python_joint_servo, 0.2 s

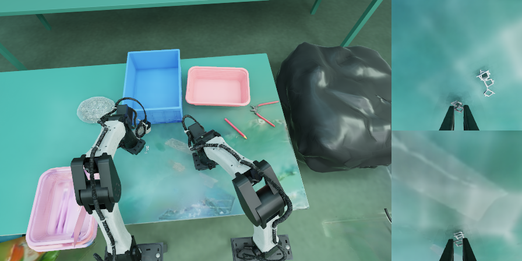R joints 29 114 78 -54 0 20, 316 -56 23, 0 0 -100, 15 -99 0, 10. L joints 1 124 93 -60 0 35, 402 240 20, -2 -1 -100, -55 -83 2, 11. Camera 47 -16 899, 44 -1 -90, -6 -100 -2
right.servo_j([0.501, 1.992, 1.363, -0.944, 0.003, 0.353])
right.gripper.move(0.010)
left.servo_j([0.026, 2.165, 1.620, -1.051, 0.008, 0.616])
left.gripper.move(0.011)

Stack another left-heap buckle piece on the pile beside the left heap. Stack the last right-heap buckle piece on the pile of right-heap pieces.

right.servo_j([0.499, 2.000, 1.360, -0.941, 0.003, 0.350])
right.gripper.move(0.008)
left.servo_j([0.026, 2.164, 1.619, -1.041, 0.009, 0.615])
left.gripper.move(0.008)
